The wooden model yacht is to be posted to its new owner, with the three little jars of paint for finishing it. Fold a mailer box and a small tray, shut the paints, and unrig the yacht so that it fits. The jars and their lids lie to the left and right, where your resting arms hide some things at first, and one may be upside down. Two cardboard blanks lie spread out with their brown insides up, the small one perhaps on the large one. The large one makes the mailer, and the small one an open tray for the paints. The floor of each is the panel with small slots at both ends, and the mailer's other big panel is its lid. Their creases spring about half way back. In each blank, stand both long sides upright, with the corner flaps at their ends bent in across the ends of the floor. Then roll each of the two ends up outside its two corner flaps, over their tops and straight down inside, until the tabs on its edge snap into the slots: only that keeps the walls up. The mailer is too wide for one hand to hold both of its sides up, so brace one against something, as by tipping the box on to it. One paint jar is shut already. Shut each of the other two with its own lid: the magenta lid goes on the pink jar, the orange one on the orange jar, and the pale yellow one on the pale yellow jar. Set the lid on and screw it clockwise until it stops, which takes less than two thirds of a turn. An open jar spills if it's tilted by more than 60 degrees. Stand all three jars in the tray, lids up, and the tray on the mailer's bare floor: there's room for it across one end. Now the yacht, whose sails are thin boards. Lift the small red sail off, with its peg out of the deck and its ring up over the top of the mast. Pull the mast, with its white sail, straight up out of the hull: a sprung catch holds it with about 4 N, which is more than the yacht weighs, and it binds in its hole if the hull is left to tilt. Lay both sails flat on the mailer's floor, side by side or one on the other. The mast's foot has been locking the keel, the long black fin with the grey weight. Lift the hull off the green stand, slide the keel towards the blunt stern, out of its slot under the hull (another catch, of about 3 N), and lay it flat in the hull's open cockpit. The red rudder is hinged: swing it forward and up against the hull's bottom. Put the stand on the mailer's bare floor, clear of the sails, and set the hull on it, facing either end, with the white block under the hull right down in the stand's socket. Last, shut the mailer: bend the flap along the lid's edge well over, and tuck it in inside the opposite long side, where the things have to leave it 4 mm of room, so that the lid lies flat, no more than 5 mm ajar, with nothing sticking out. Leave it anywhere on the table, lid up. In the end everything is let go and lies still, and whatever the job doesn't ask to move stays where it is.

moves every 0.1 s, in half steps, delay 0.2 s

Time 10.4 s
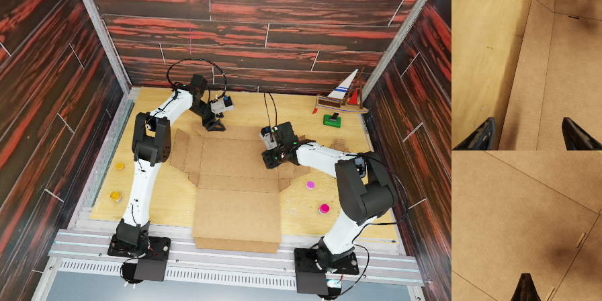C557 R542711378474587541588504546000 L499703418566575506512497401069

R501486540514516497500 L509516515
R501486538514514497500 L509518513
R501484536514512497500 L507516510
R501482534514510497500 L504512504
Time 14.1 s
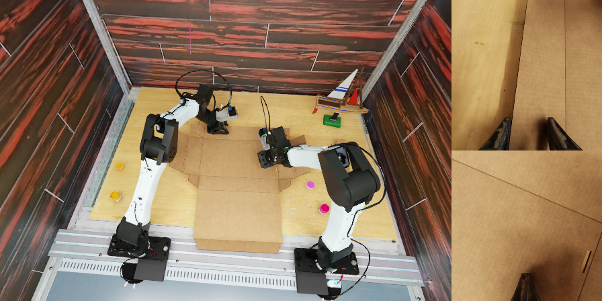C557 R541720386480585549593500538000 L503717420566575506504505400038

R521550456479500492500 L490466425480514500492
R521550458479500492500 L490478421476514502500
R521550456479500492500 L490486425474512502500
R521550456479500492500 L493494434474510502486
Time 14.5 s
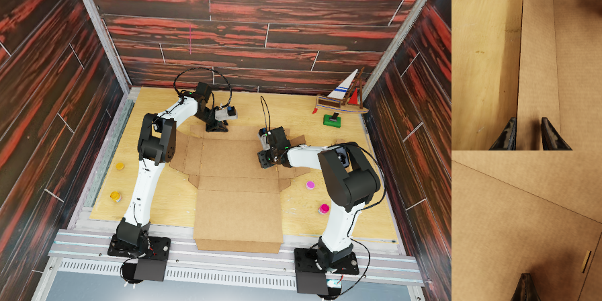C557 R541720386480585549593500538000 L503712419566575506498510401026

R521550456479500492500 L494498442474506502486
R521550456479500492500 L494504446470506502492
R521550458479500492500 L494508442470506502500
R521550458479500492500 L494510444470506502500
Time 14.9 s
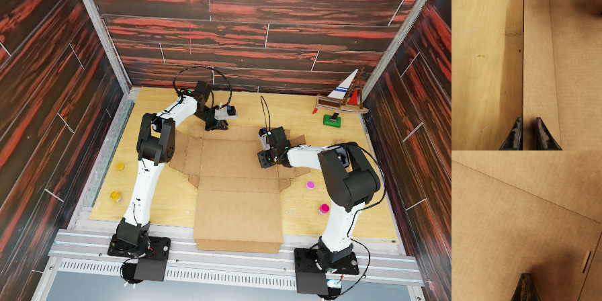C557 R541720386480585549593500538000 L503711419567574506495512401014

R521550456479500492500 L494516450474504502487
R521550456479500492500 L494516450474504502487
R521550456479500492500 L494518452476504502490
R521550456479500492500 L494520454478504504491
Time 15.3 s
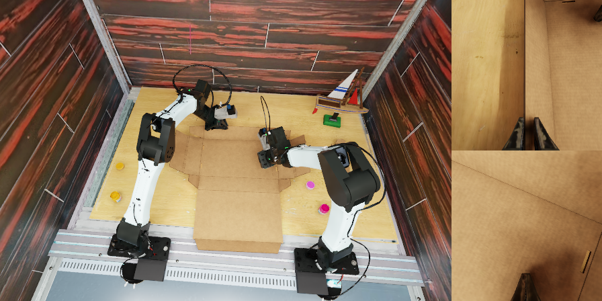C557 R541720386480585549593500538000 L502709418567574504495509401010

R521550456479500492500 L494520454478504504491
R521550456479500492500 L494522454478504504491
R521550456479500492500 L494522454478504504491
R521550456479500492500 L494522454478504506491
R521550456479500492500 L494522454478504506491
R521550456479500492500 L495522456478504506491
R521550456479500492500 L495522456478504506491
R521550456479500492500 L495522456478504506491
R521550456479500492500 L495522456480504506491
